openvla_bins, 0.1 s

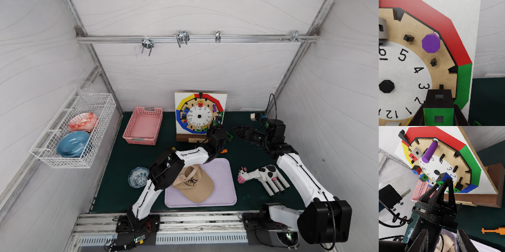R 241 23 779, -66 -29 69, 63 28 72, 35. L 149 -20 884, 6 -72 69, 100 4 -4, 25. Camera 881, 0 -64 -77

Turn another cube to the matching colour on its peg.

128 128 128 128 128 128 97 128 128 128 128 128 128 42
